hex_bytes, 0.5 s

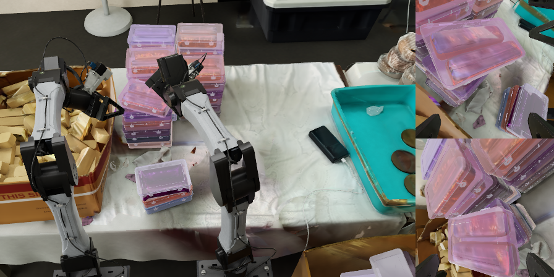R -115 843 876, -27 64 72, 68 65 -33, 92. L -274 869 838, 71 61 35, 63 -34 -70, 92. Camera 1138, 0 77 64, 100 -1 0

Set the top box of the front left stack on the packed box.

88281895983A7D87BD0008117509278287EE7BE007
